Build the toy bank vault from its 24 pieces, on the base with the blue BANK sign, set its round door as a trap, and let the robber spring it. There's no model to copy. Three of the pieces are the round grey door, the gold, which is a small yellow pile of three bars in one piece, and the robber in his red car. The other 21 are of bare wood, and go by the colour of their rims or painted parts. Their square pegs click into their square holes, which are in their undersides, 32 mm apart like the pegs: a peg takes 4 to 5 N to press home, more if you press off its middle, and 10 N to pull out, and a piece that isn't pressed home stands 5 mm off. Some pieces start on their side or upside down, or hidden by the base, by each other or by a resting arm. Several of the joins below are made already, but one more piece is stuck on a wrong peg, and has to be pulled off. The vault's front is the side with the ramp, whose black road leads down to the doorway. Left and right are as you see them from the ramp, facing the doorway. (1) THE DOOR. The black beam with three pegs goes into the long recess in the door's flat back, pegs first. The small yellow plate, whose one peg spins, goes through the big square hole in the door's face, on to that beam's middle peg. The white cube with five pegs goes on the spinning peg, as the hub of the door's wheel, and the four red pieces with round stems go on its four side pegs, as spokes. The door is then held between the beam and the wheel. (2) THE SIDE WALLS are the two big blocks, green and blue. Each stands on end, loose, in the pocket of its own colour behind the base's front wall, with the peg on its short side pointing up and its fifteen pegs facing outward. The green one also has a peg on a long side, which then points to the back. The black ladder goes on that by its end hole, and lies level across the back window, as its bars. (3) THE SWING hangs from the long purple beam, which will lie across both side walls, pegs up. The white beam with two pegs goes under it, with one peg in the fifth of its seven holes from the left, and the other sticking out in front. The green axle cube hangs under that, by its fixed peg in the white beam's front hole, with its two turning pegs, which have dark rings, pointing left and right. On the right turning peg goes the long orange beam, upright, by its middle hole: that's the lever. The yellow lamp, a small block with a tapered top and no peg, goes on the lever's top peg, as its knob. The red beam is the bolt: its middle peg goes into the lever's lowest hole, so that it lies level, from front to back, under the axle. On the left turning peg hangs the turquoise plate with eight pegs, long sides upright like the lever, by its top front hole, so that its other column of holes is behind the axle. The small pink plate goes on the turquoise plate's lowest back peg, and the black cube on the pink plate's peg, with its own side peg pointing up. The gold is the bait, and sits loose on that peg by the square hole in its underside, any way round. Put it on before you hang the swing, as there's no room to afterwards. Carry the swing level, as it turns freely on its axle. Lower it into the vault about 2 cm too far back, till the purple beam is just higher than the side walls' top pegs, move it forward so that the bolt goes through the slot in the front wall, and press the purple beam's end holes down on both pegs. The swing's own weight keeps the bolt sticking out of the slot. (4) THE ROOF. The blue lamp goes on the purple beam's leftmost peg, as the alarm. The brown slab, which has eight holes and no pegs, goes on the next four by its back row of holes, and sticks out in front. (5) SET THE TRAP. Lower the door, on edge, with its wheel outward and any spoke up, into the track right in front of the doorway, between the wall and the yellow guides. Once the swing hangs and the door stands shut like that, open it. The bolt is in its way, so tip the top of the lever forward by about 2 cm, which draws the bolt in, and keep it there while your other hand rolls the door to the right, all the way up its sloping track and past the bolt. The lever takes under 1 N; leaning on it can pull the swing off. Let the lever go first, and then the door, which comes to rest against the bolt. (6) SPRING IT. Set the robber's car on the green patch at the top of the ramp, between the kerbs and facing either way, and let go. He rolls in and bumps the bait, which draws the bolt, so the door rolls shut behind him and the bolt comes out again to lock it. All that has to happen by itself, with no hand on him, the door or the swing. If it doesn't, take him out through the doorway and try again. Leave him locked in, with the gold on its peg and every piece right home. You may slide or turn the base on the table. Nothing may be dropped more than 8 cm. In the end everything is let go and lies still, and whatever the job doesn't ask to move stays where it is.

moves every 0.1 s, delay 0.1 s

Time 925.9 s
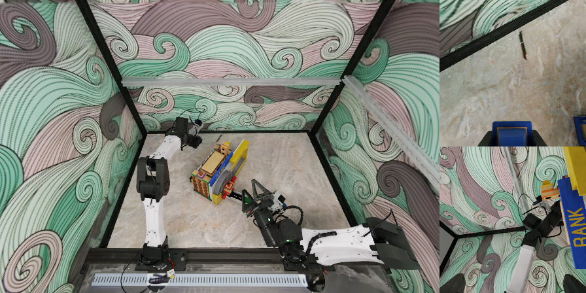C550 R527650326466485593472596505086 L470688418539572557584498445030

L512448443
L507460448
L504471452498497499490
L502484464497498499490
L502484462497498499490
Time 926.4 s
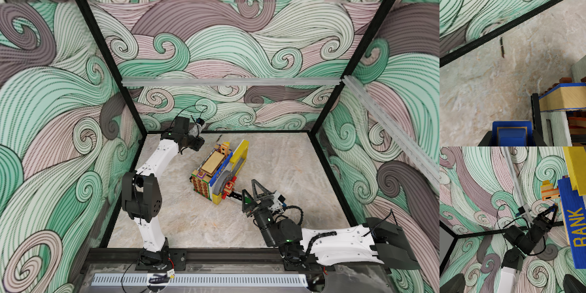C550 R527650326466485593472596505086 L475671400539571559584499445030

L501483459
L502480451
L502476448
L501477447
L499484454
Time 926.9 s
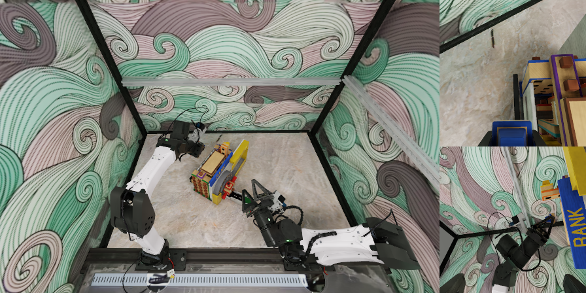C550 R527650326466485593472596505086 L477665386539572558584498446030

L497490454
L496494453499498499490
L496497462
L497496463
L497497466
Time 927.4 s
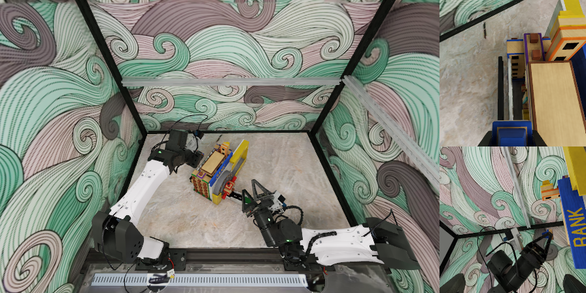C550 R527650326466485593472596505086 L477661371539571558584498446030

L497502470
L496502471
L497502475
L497504477
L499506480500498498490
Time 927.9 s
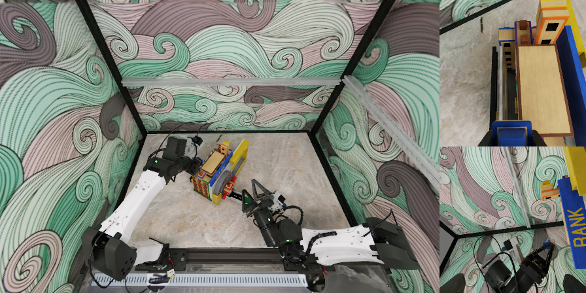C550 R527650326466485593472596505086 L476662361539571558584498446030

L499507484
L500506488
L501503493502498498490
L502501495503499498490
L501500494503499498490
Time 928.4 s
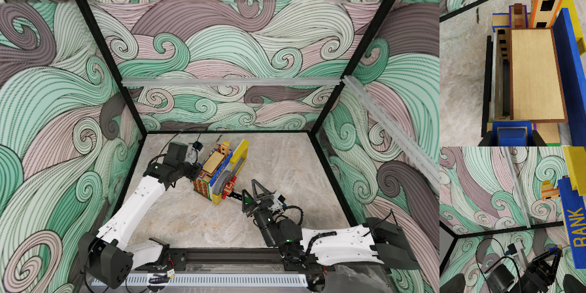C550 R527650326466485593472596505086 L476666358538573557584497446030

L501500494503499498490
L502501494503499497490
L502500494503499497490
L501499496503499498490
L500495497503499498490
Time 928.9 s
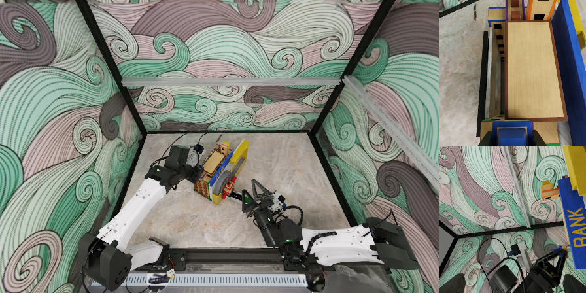C550 R527650326466485593472596505086 L477668357538573557584497446030

L500495497503499498490
L500495496503499498490
L499495496503499498490
L500495496502499498490
L499495496502499498490
L499495496502499498490
L499496496502499498490
L499496496502499498490
L499495496502499498490
L499496496502499498490
L499496496502499498490
L499496496502499498490
L499495496502499498490
L499496496502499498490
L500496497502499498490
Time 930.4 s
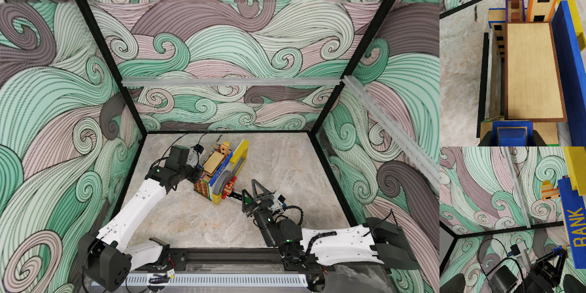C550 R527650326466485593472596505086 L477668357538572557585497447030

L500498497
L500498497
L500498497
L500498497
L500498497
L500498497
L500498497
L500497498
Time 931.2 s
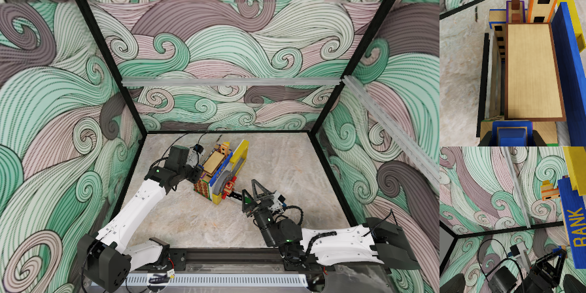C550 R527650326466485593472596505086 L477668356538572558585497447030

L500498498
hold
hold
hold
hold
